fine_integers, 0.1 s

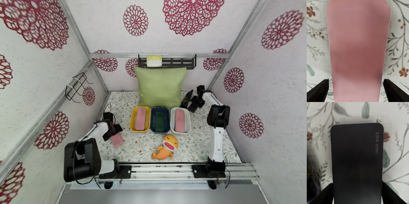R 557 -379 24, 32 -14 -94, -66 -74 -11, 71. L 249 370 29, 15 11 -98, 60 -80 0, 85. Camera -56 58 793, 64 -1 -77, -1 -100 0
55713,-37884,2416,28654,-11177,5509,7057,24915,37024,2897,-29124,-9612,-2729,8508

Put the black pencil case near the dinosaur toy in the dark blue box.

55737,-37879,2387,28670,-11186,5523,2989,24857,36944,1774,-29284,-9298,-2762,8586
